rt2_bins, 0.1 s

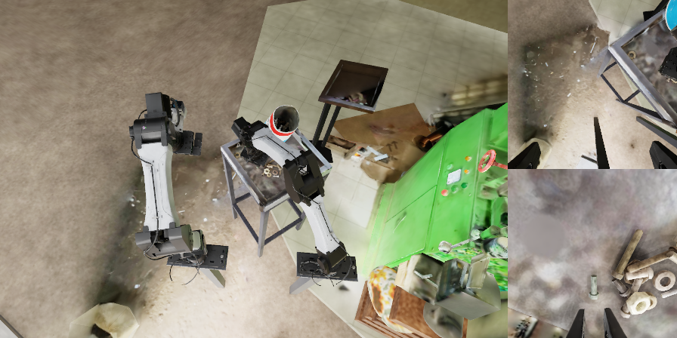R 380 44 47, 17 -10 -98, -40 -92 2, 17. L 268 271 302, 47 -2 -88, -1 -100 1, 95. Camera -191 20 988, 50 3 -87, 8 -100 1

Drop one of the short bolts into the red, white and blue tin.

0 129 128 125 129 127 131 210 128 128 128 128 128 128 0
